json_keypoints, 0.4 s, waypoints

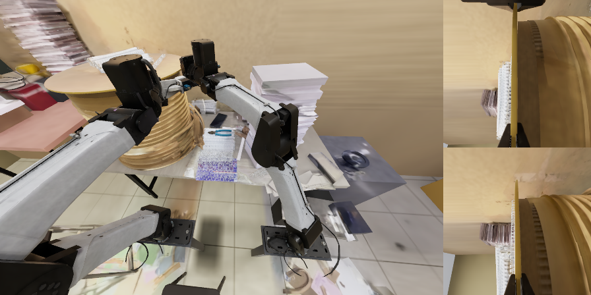R 518 205 405, 74 67 -1, -1 1 -100, 5. L 366 265 408, 93 37 0, -1 1 -100, 5. Camera -66 -4 566, 66 8 -74, 7 -100 -3
{"right": {"points": [428.8, 124.9, 405.6, 518.3, 205.0, 417.3, 517.9, 205.2, 392.0]}, "left": {"points": [254.9, 221.1, 408.4, 366.3, 265.5, 395.3, 366.6, 265.2, 420.5]}}

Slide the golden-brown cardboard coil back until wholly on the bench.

{"right": {"points": [446.3, 104.0, 412.6, 539.1, 179.5, 425.7, 539.3, 180.1, 405.7]}, "left": {"points": [268.5, 202.1, 415.8, 383.5, 237.3, 410.3, 382.8, 237.1, 430.3]}}
